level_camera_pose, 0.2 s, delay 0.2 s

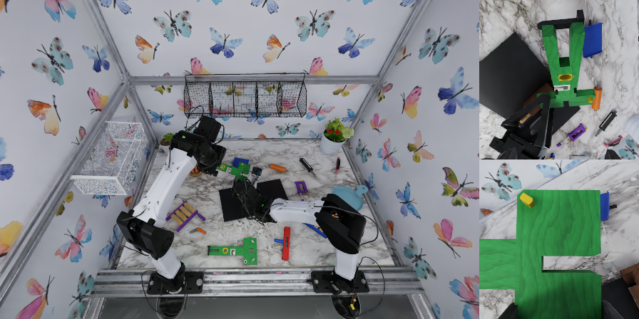R 6 754 483, -25 43 87, 86 52 -1, 55. L -82 600 466, 20 89 41, 33 -46 83, 60. Camera 881, 0 78 63, 100 0 0
R501688371475543587586552499055 L480650367520589541533454583060

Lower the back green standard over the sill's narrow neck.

R500681367472535589581559502013 L482655368522589539531455584060
